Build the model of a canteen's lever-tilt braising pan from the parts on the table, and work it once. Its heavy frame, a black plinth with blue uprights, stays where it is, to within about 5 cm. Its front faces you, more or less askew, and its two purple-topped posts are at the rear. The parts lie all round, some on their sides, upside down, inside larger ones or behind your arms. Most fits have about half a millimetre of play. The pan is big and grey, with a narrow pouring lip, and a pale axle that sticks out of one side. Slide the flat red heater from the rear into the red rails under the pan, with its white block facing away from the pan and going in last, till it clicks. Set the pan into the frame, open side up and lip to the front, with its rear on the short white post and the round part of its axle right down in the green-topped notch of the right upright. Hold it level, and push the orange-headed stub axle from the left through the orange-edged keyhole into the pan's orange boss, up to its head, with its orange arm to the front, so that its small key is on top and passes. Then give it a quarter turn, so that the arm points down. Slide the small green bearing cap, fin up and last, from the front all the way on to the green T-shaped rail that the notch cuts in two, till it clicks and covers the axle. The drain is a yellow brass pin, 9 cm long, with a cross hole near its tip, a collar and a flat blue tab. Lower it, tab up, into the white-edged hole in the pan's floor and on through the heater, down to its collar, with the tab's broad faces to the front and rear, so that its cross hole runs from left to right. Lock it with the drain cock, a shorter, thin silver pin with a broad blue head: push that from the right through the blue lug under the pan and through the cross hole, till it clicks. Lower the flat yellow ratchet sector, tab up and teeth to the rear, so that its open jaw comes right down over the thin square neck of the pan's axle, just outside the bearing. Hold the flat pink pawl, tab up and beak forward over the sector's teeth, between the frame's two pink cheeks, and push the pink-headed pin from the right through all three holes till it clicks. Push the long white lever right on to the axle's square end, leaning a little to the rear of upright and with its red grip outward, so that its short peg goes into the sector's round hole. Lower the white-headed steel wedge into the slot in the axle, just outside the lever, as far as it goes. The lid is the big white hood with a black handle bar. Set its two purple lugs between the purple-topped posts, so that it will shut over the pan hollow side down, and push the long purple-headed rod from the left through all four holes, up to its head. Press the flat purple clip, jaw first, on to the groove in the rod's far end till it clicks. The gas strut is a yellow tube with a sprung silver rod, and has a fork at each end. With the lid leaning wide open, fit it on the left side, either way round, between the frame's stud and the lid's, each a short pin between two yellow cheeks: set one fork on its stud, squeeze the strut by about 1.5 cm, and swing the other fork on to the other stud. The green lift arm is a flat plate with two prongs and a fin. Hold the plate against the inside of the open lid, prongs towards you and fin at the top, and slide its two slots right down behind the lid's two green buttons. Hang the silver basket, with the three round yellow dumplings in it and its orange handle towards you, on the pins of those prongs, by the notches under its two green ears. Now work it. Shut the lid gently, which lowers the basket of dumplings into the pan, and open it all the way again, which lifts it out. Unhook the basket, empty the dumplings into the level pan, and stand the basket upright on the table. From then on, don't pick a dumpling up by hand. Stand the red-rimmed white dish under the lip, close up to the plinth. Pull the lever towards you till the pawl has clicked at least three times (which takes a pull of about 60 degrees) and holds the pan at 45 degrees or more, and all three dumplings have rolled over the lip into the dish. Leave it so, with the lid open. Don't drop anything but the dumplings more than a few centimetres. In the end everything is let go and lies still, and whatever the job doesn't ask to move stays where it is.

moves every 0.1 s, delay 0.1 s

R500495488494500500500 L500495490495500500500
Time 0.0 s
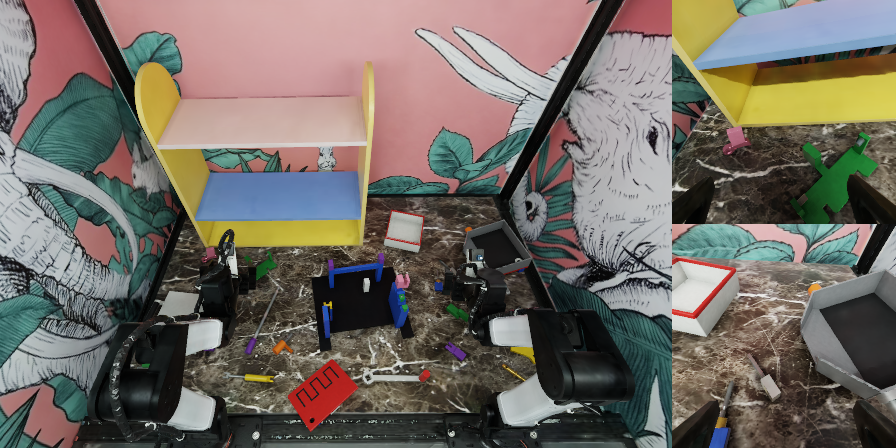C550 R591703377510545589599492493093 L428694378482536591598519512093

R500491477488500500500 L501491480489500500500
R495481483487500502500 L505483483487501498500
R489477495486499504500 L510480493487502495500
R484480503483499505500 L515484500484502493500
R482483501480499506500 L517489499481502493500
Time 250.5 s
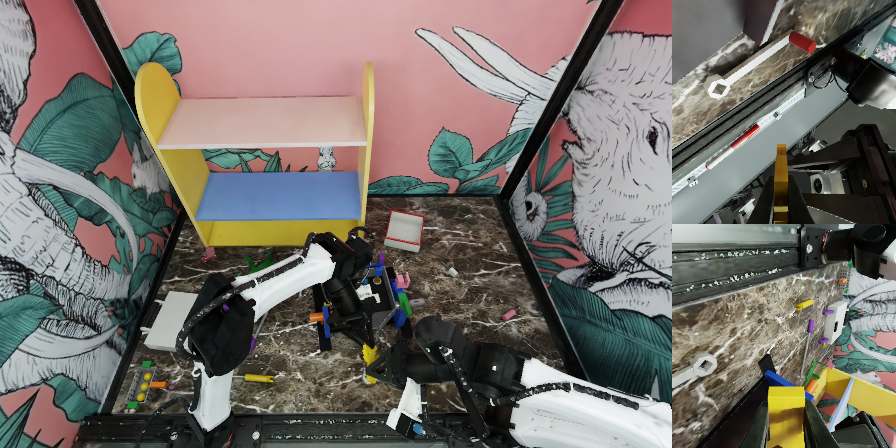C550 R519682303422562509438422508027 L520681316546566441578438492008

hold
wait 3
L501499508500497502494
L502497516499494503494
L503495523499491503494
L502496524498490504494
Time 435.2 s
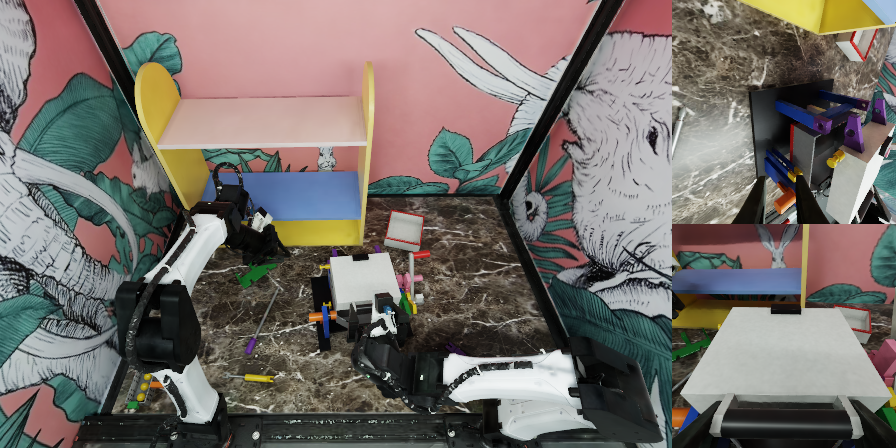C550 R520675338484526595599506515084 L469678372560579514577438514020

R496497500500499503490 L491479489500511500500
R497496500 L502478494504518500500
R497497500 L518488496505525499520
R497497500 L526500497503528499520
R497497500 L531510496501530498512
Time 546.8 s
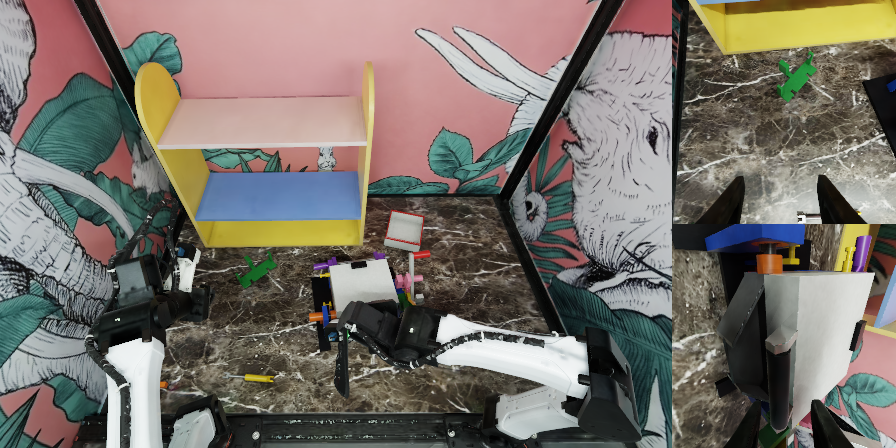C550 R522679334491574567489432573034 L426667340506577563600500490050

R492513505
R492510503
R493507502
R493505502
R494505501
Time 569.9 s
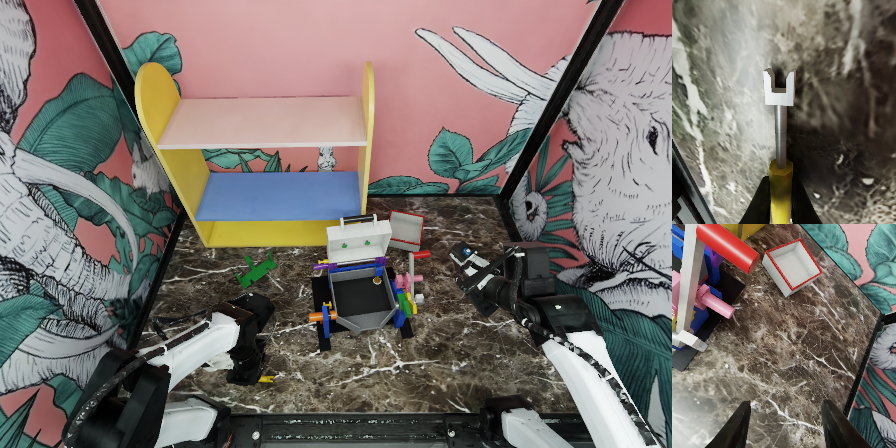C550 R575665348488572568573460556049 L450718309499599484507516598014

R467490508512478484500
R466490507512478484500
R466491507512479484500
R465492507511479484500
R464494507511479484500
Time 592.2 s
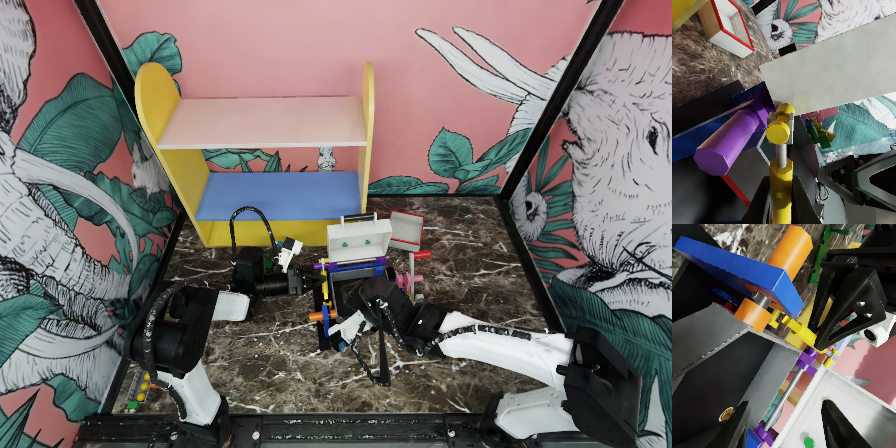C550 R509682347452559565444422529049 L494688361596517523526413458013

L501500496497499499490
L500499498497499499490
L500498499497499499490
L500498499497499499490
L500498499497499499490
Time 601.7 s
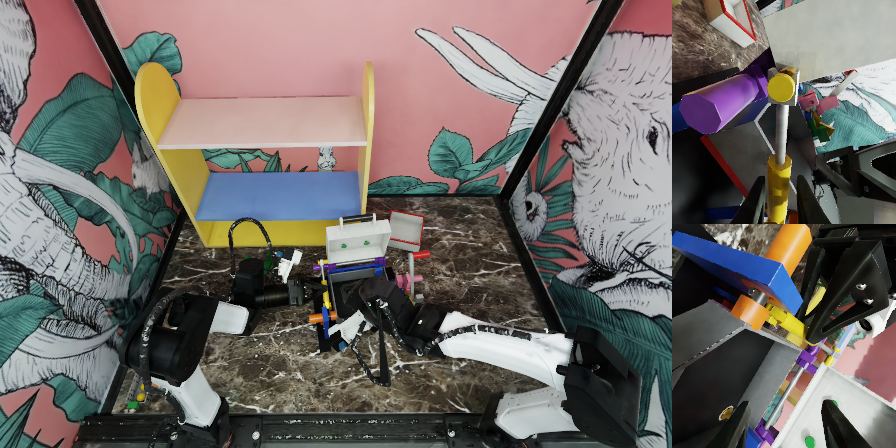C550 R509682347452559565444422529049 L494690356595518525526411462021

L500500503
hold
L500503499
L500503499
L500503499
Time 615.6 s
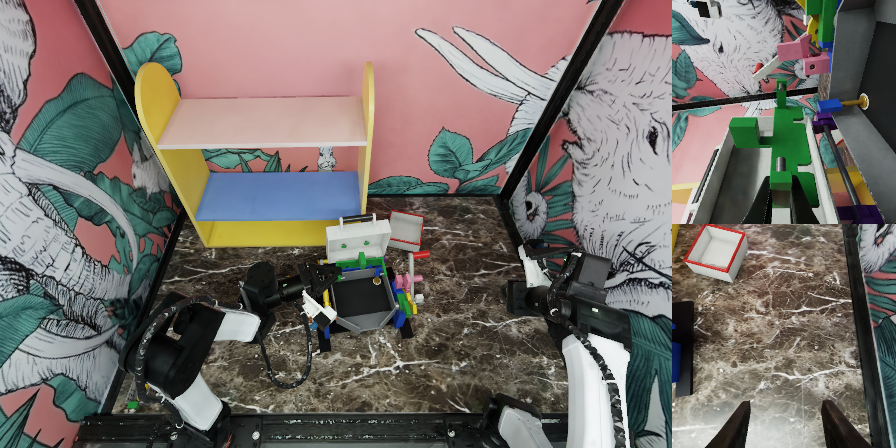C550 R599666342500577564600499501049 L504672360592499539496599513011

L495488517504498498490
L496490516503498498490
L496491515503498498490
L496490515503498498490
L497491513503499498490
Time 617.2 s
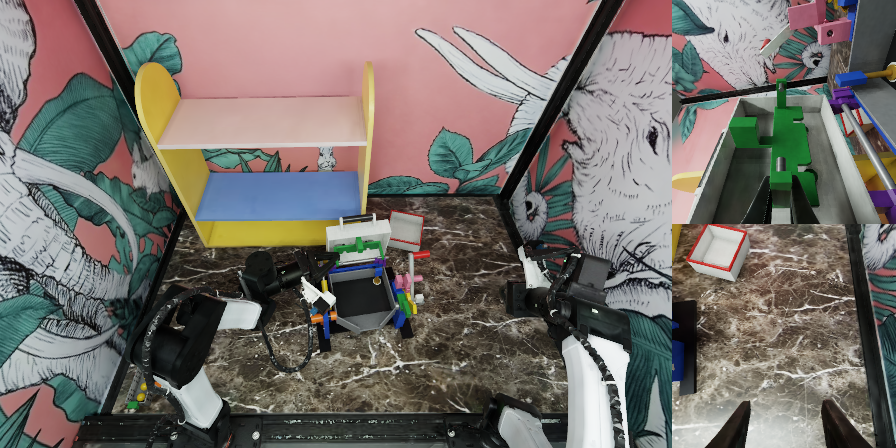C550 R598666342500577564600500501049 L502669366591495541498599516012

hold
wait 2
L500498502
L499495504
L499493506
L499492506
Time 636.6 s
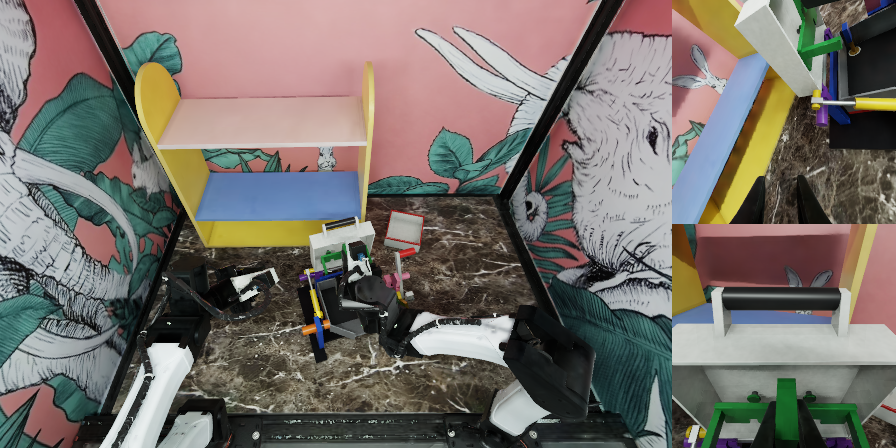C550 R506663366471509595596500529012 L459666354554543572541561432021

R499497501 L467514496477474490500
L468513494477474490500
L467511492479474490500
L468510491479474490500
L469510488480473490500
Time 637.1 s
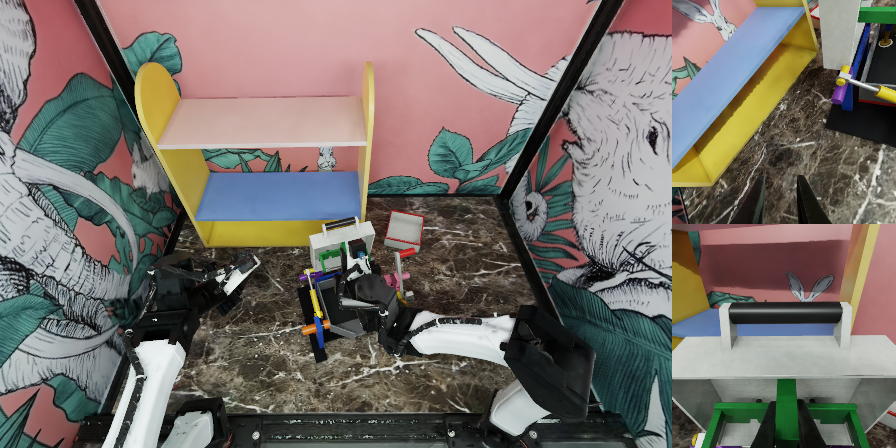C550 R505661366470507595595501530012 L448667353540554574566540436021

L469510487480473490500
L469510485480473490500
L469510483481472490500
L471510481481472490500
L473511480481473490500
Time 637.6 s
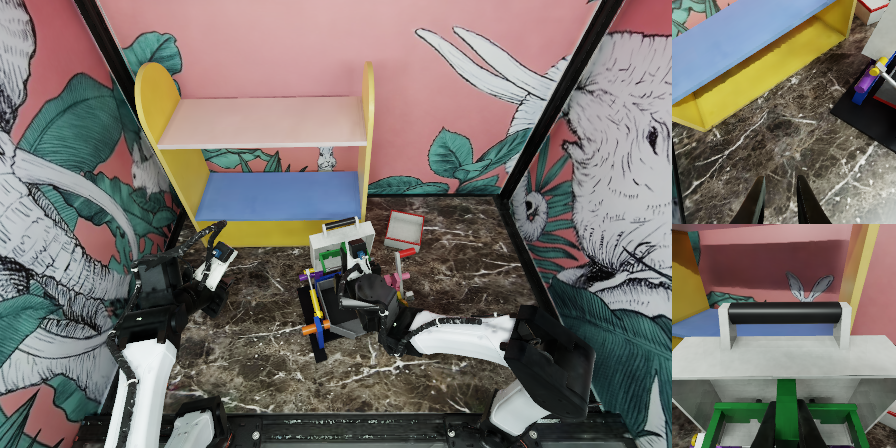C550 R505661366470507595596501530012 L438666349525564573586520453021

L479510484485479493500
L481508485488481494500
L482508486489483495500
L481506487490483496500
L485504490492487497500
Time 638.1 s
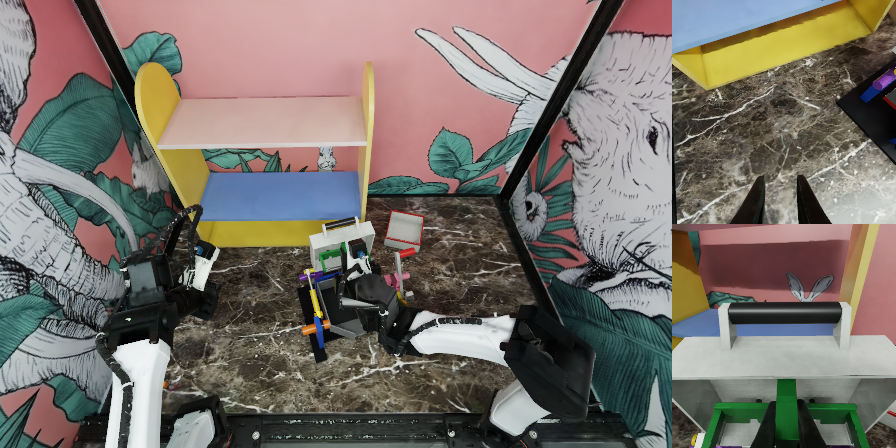C550 R505661366470507595596501530012 L432666345515571569595507471021

L487505490493488498500
L488506490493489498500
L487506490493488498500
L486504490494488498500
L486503490494488498500
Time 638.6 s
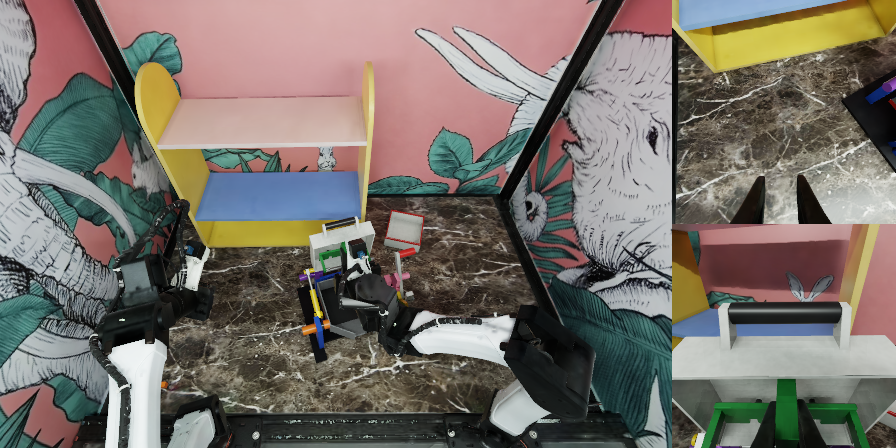C550 R505661366470508595596501530012 L430665342511574567598503481021

L488504491495490498500
L491504493495492499500
L493506495496494499500
L493505496496495500500
L494506496497496500500
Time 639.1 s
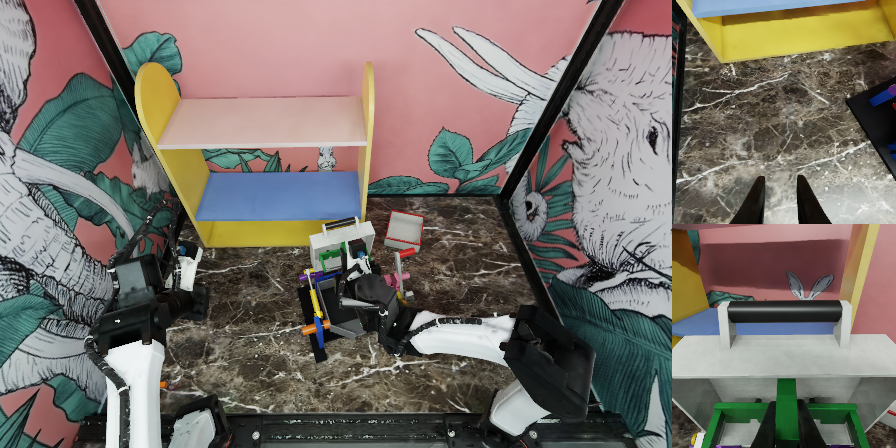C550 R505661366470508595596501530012 L428665341508575566599500487021

L494506497497496500500
L495505497497497500500
L496505498498498500500
L498504499
L499503500
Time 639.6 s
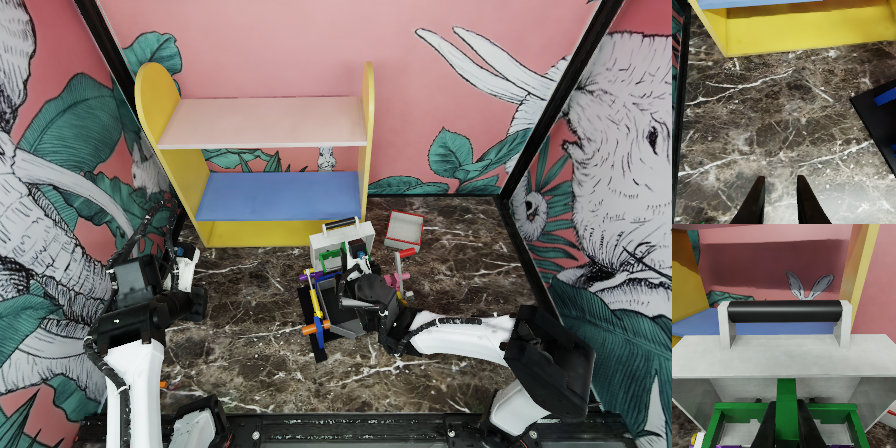C550 R505661366470508595596501530012 L426666340506576564600500491021

L500502500
L501502500
L501502500
hold
hold
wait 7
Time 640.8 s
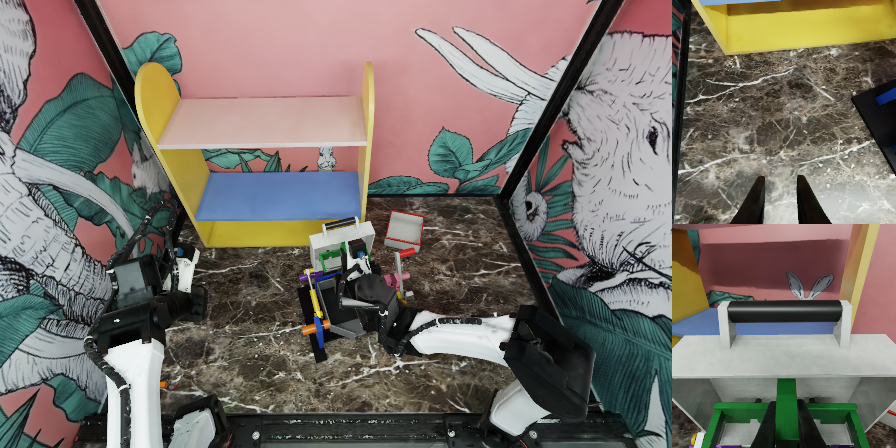C550 R506661366470508595596501530012 L426666340506577564600500491021

hold
R500498502500500499490
R499495505499500499490
R498492506499499498490
R497489507498499498490
R497493504
R498496501
hold
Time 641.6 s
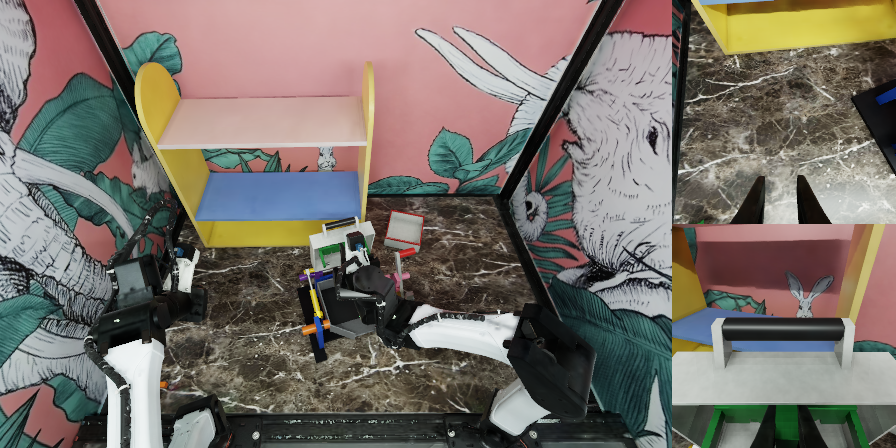C550 R505659369471510595596500529012 L426666340506577564600500491021

R500497499
R500496499
R500495499
R500494499
R500494499
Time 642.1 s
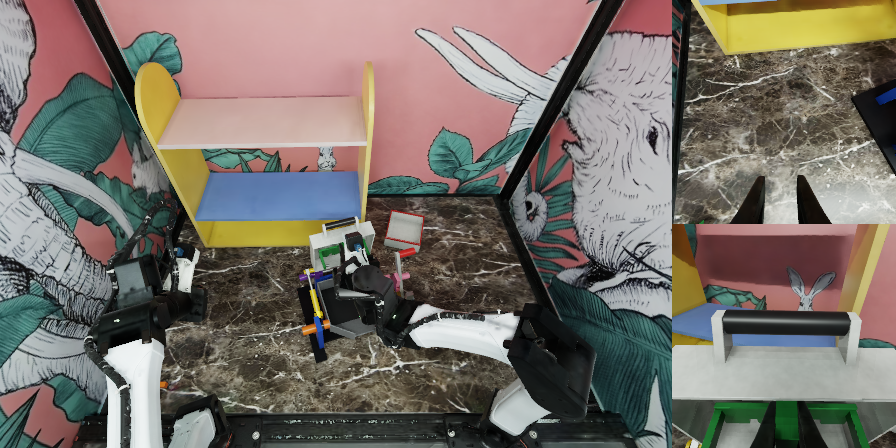C550 R505660369470512595595499530012 L426666340506577564600500491021

R500494500
R500494500
R501495499
R501496499
R501496499
R501497499
R501498500
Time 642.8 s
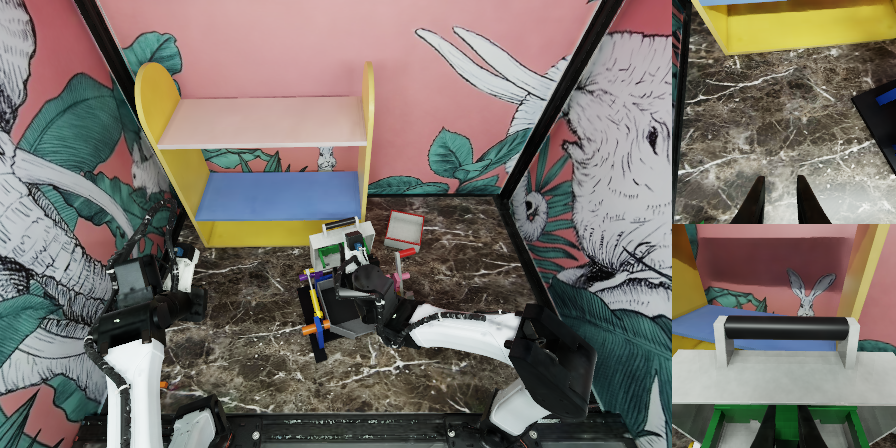C550 R505659369470511595595499530012 L426666340506577564600500491021

hold
hold
hold
R499500498501500501490
R499500497
R499500497
R499500498
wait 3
R500502499
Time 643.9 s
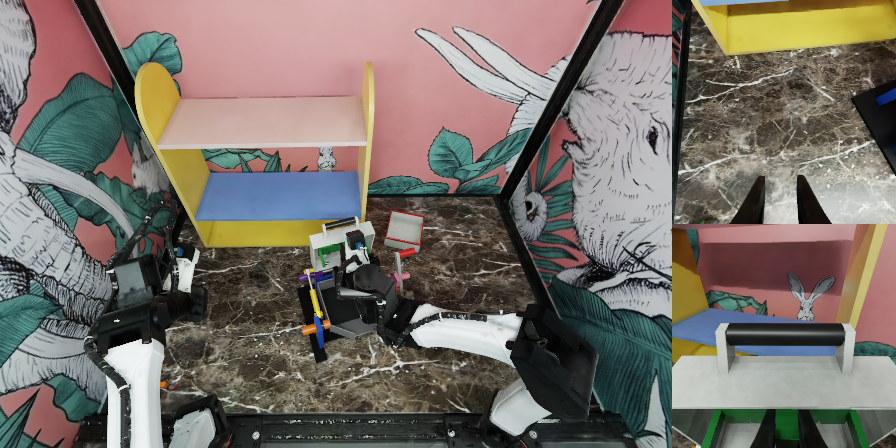C550 R505658369470509595595501530012 L426666340506577564600500491021

R500503498
R500504498
R500504499
R500503499
hold
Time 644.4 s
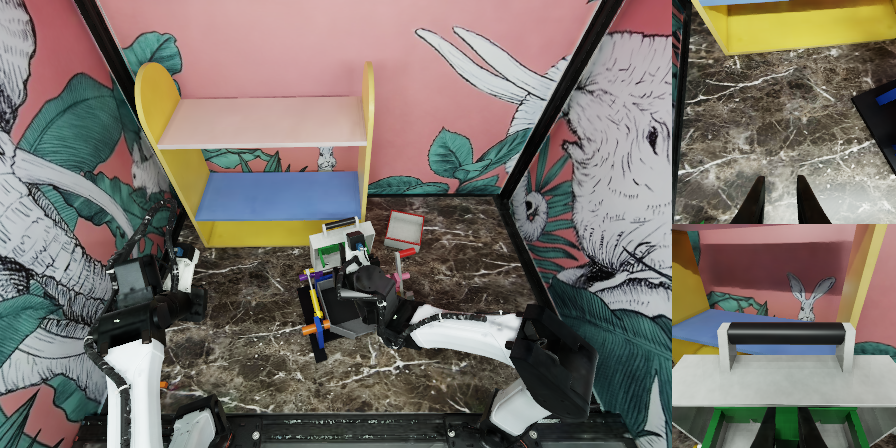C550 R505658368470509595595501530012 L426666340506577564600500491021

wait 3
R499501505
R498500510499499499490
R498500512
R496500512
R496504512
R494509510
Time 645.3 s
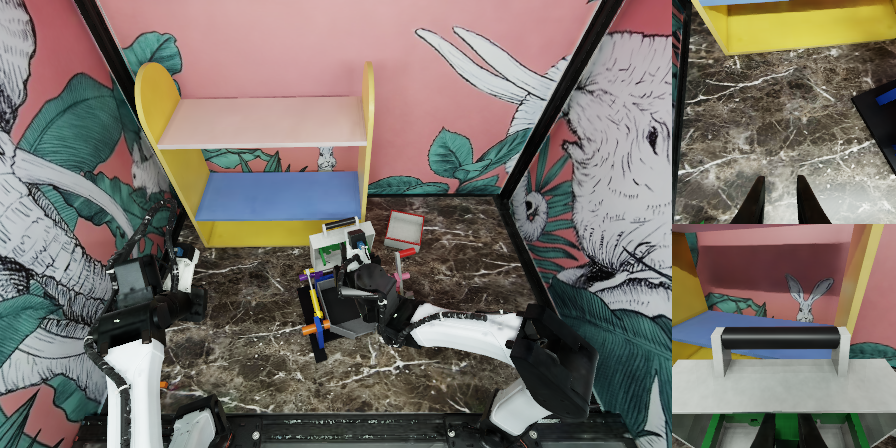C550 R505658370470509595596501530012 L426666340506577564600500491021

R494509508
R495509507
R496510507499499499490
R496511507
R496513508497500498490
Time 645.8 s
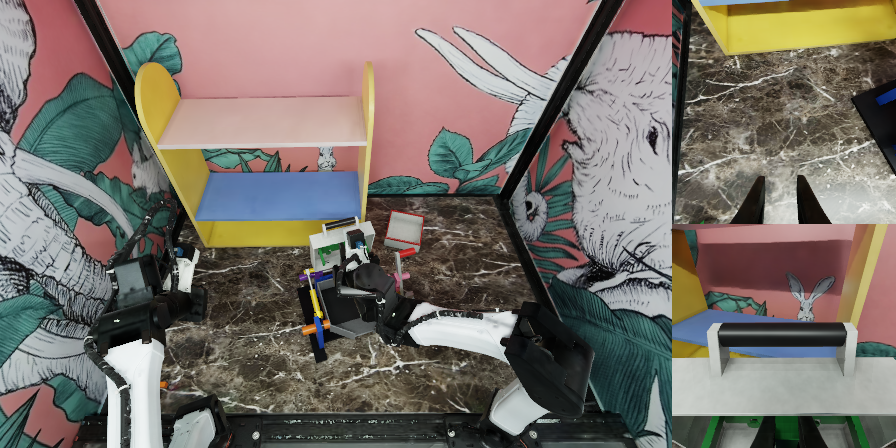C550 R505659370470509595595501530012 L426666340506577564600500491021

R496516508495500497490
R497515508495499497490
R497515508495499497490
R497515507496499497490
R497515507496500496490
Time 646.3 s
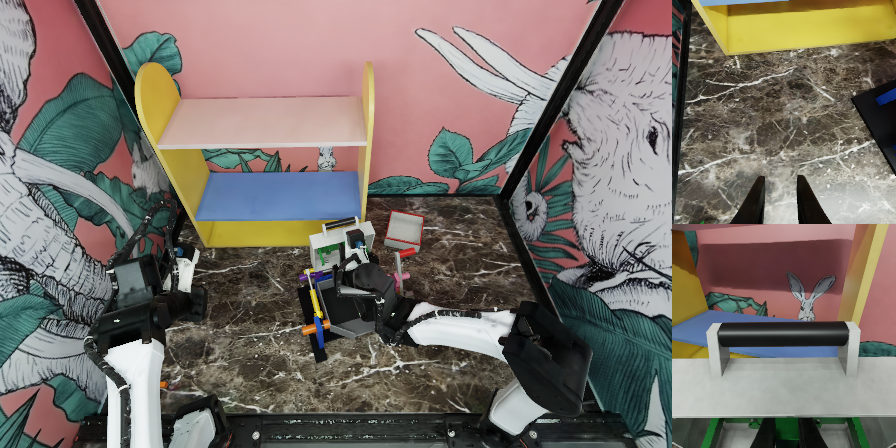C550 R504659370470509595595502530012 L426666340506577564600500491021

R497515507496500496490
R497515507496500496490
R498515506496499496490
R498513504496499497490
R498514504497499497490
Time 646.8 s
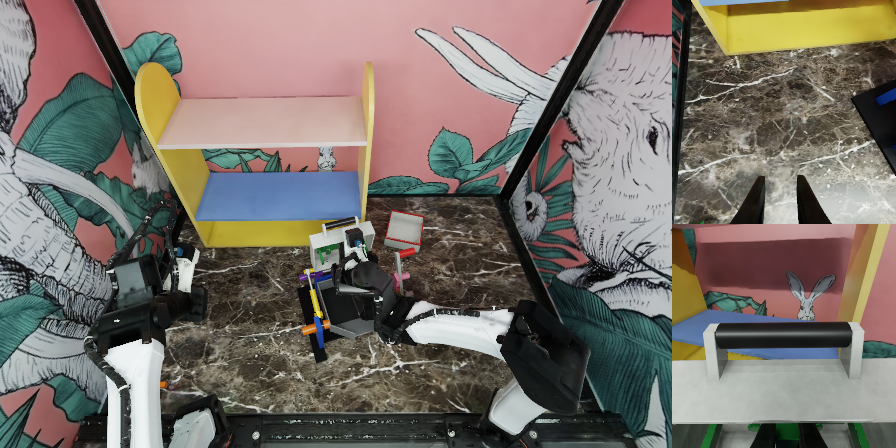C550 R504660371470510595595502530012 L426666340506577564600500491021

R499510503497500497490
hold
hold
hold
hold
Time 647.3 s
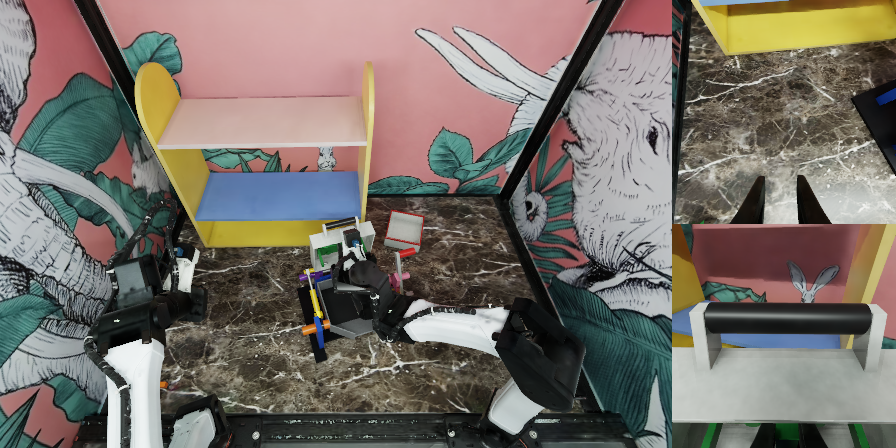C550 R504663372470513594595500530012 L426666340506577564600500491021

R500500501500500500514 L503498515505504501479
R500500502500500500512 L506496529509509501479
R500500502500500500510 L507495536512511501494
R500497501 L510497543513513500500
R499494500 L513501546514515500500
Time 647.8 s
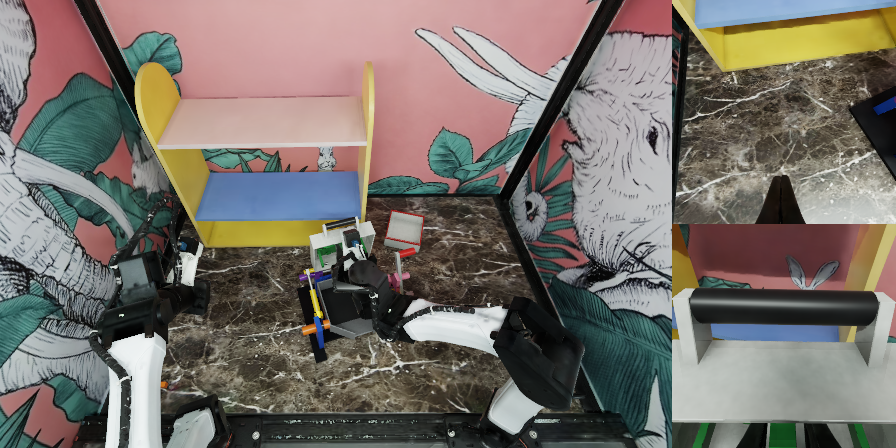C550 R504665373471515594595499530023 L427666347510572568599501486000

R498493500502500502500 L516501546515517500500
R502492492 L518502545516518500500
R504492484 L521504545517519501500
R507493478501501501500 L521505541516518501500
R512493475500501500500 L524507539516519500500
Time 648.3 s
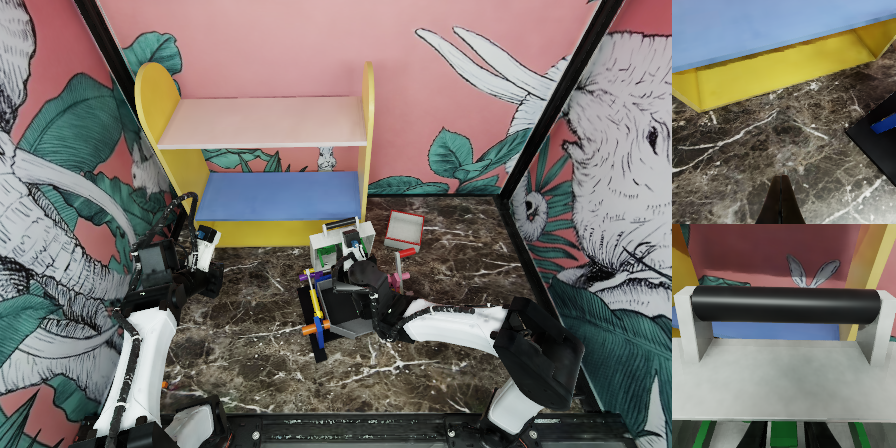C550 R504665371470516594595499530023 L434673363526563573594501465000

R516492475499501498500 L526507538517520500500
R517494481499502497500 L525505532516518500500
R526497485497503494500 L528508527517519500500
R533498488496504491500 L531509525518520500500
R531501490496504492500 L525506520515517500500
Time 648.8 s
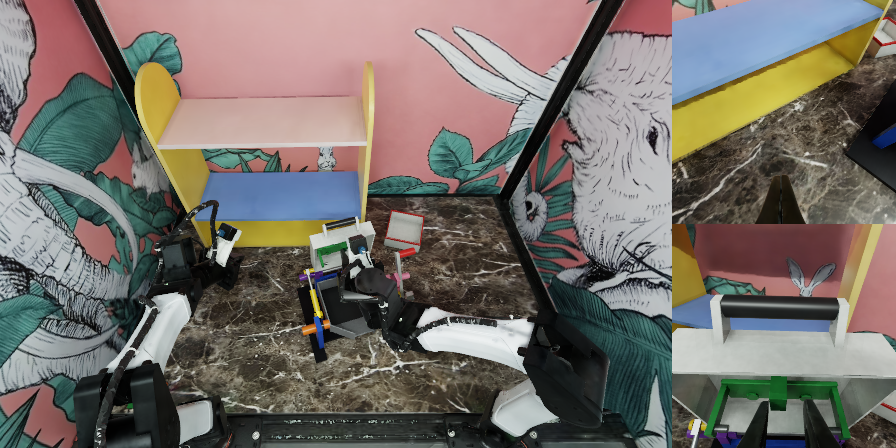C550 R508661365470517594595498531023 L442680373541554574586505449000

R536497490496504491500 L527508516515518500500
R543499491495504488500 L529507513517518500500
R540502491495503488500 L527507509515516500500
R541499491494500488500 L530513505515518500500
R540501491492496486500 L532512503518520500500
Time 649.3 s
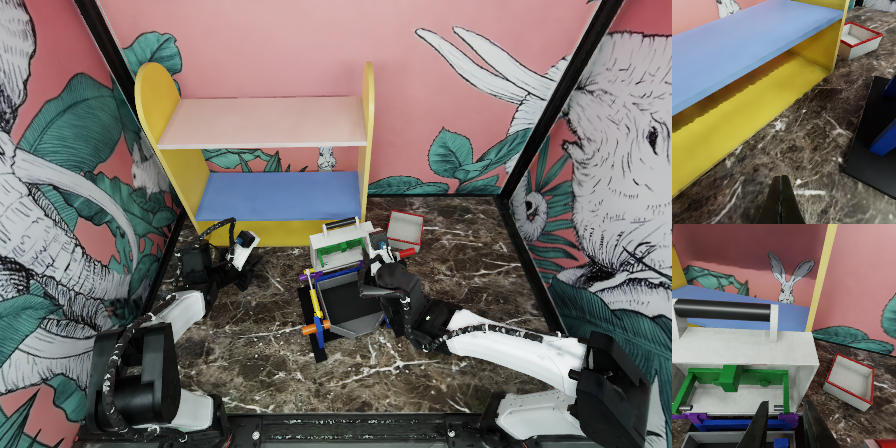C550 R522656363476523594596492526023 L452687378557543570573512433000

R545507497490497486500 L535514498519521499500
R546509502490499488500 L535515493518521499500
R536511503491499490500 L529507493517518499500
R534513501491499491500 L529505490519519499500
R535509499491499492500 L531507485519520499500
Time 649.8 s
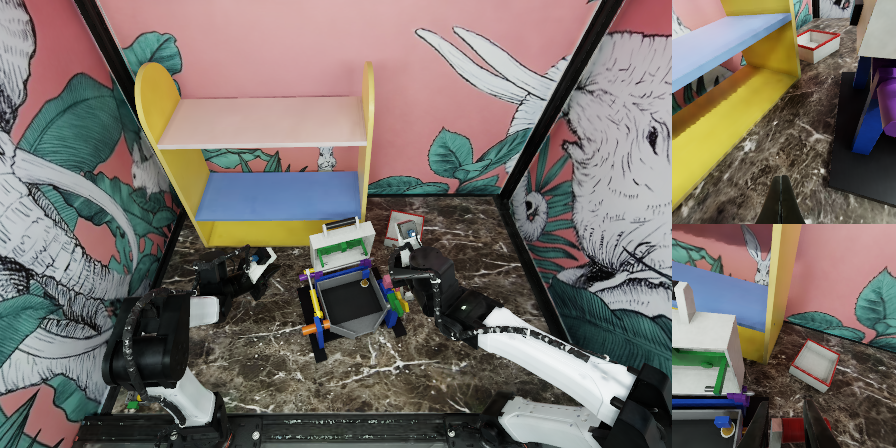C550 R538657366482535592596484525023 L463695375571533562559520422000

R527501497494499495500 L525507486515516499500
R529501495493499495500 L525508481515517499500
R531503493491498495500 L525507478517517499500
R527504493493498496500 L522507480514515499500
R530504488492499496500 L521512479509513499500
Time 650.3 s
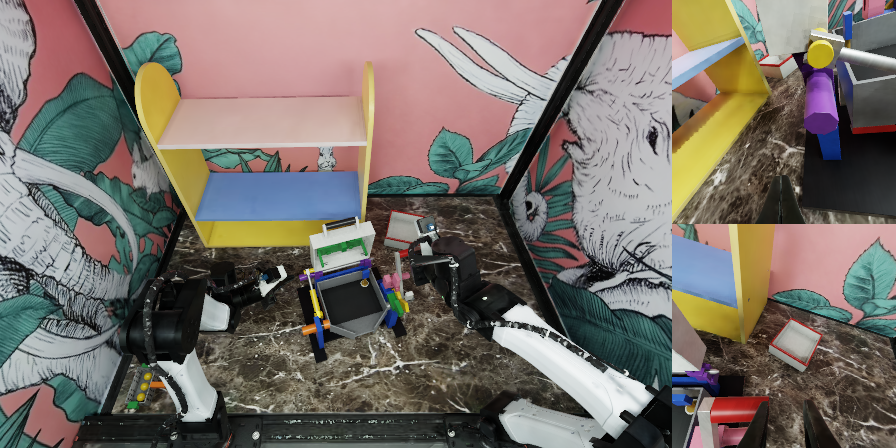C550 R552660368488546588596481523023 L472701369583523551543532415000

R530505484490498497500 L518512481506512499500
R535506482489499497500 L518516479504511499500
R539506480489500498500 L518514487502508499500
R536508475488499499500 L518508496502505499500
R534509473487499500500 L518501505502503500500
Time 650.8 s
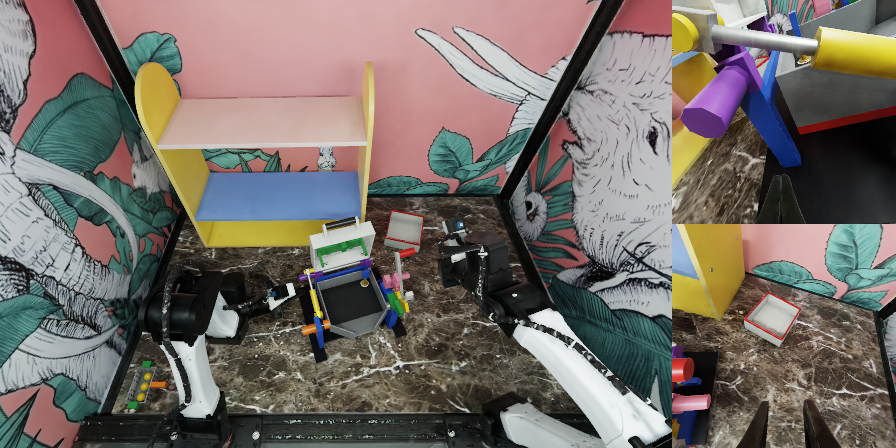C550 R570663364494558581597483519023 L480707362589520540532535412000

R521506478490498500500 L512500508
R519506476490498501500 L506500510
R522508474489499502500 L501502508
R530509470488502503500 L500504506
R520506476491500502500 L501504506
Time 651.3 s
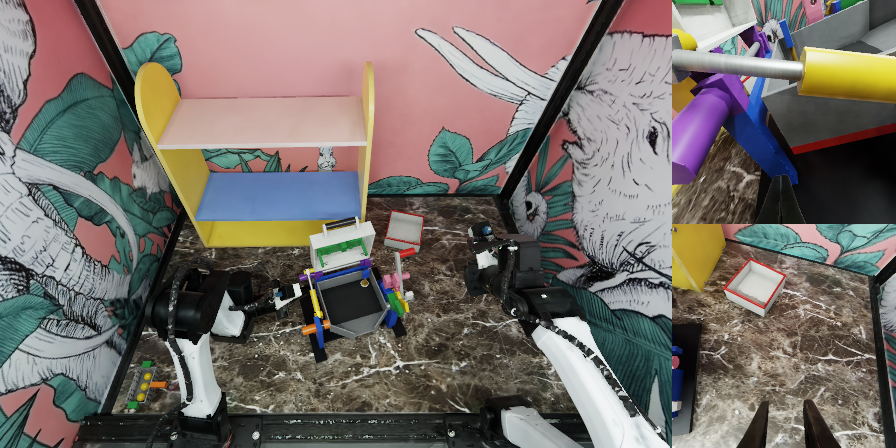C550 R582666357497568573598487515023 L483706362590519539530537412000

R515504475493500504500 L501503505
R514502475494501504500 L501503504
R518499475495503504500 L501502502
R515497477496503504500 L500502501
R507498483497500503500
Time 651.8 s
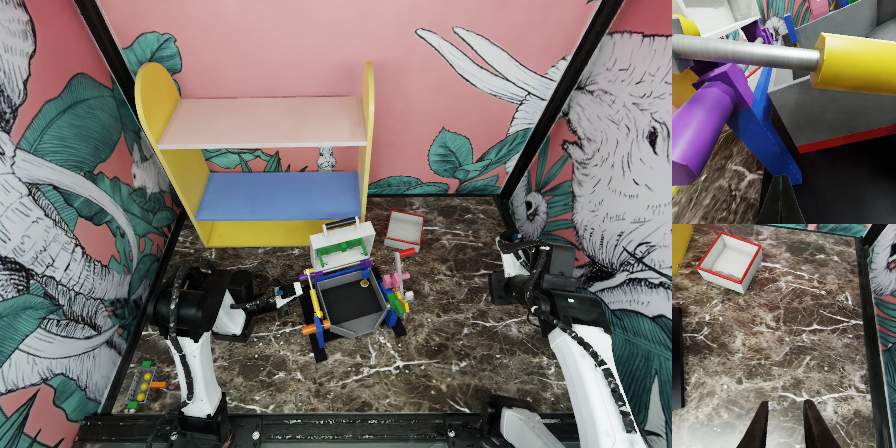C550 R593667350501574567600493506023 L483706364590520540531536412000

R504500484498499503500
R502500485498499502500
R502498486499499502500
R501497487500499502500
R500497488500499502500
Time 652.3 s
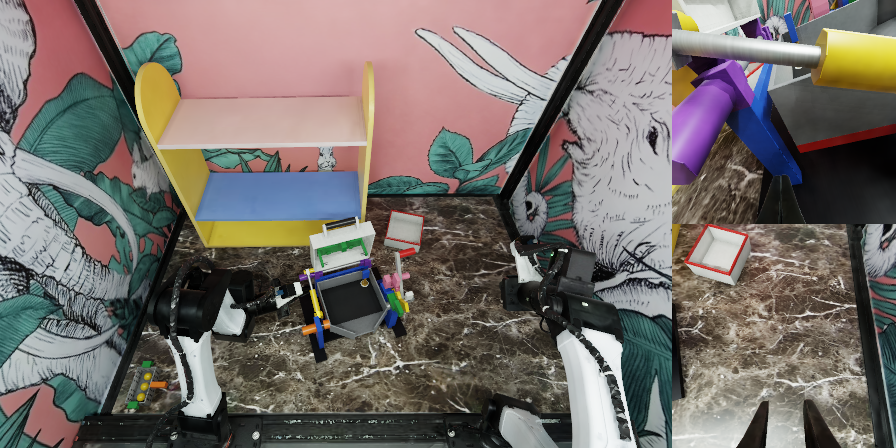C550 R597667345501577564600497501023 L483706364590520540531536412000

R500497489500499502500
R500497489500499501500
R499498491
R497498493
R495498495
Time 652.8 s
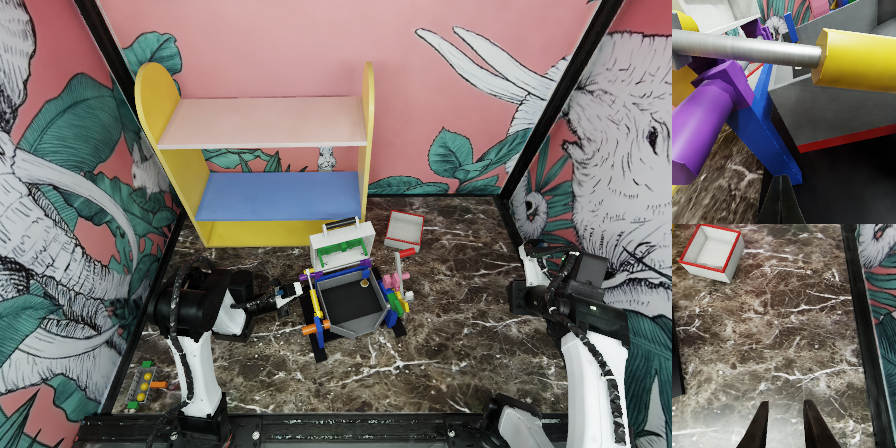C550 R600667343502577564600500498023 L483706364590520540531536412000

R495498496
R496498496
R496498496
R496498497
R497499498
